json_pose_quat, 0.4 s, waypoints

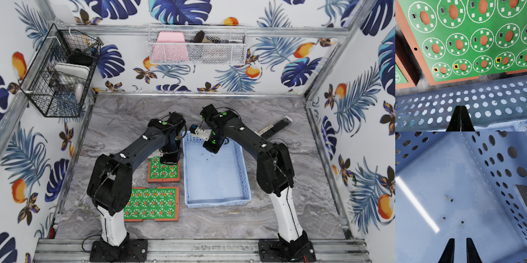R 400 -37 70, 9 12 -99, 87 -50 1, 15. L 327 117 95, 2 -13 -99, 99 -13 4, 2. Camera -110 43 981, 55 -2 -84, 0 -100 2
{"right": {"position": [0.400, -0.037, 0.070], "rotation": [0.031, -0.862, -0.501, -0.068], "gripper": 0.015}, "left": {"position": [0.327, 0.117, 0.095], "rotation": [0.057, 0.749, 0.659, -0.036], "gripper": 0.002}}

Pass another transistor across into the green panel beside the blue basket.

{"right": {"position": [0.390, -0.049, 0.037], "rotation": [0.002, -0.876, -0.481, -0.003]}, "left": {"position": [0.325, 0.132, 0.071], "rotation": [0.008, 0.702, 0.712, -0.005], "gripper": 0.000}}
